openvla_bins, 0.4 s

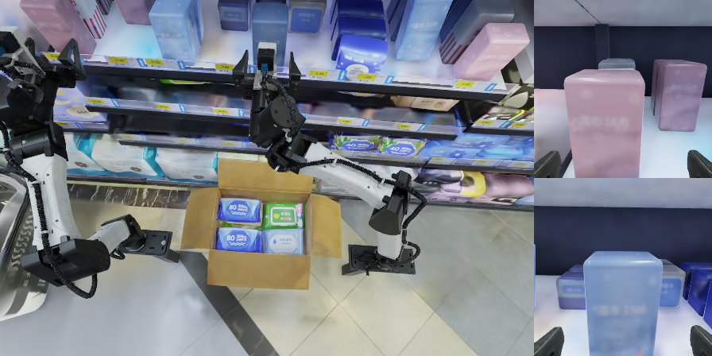R 4 -264 623, 7 -97 21, 100 7 -3, 93. L -478 -297 633, 4 -97 24, 100 4 -1, 93. Camera 966, 2 -39 -92

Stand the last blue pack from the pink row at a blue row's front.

128 128 128 128 128 128 254 118 128 128 129 129 128 254
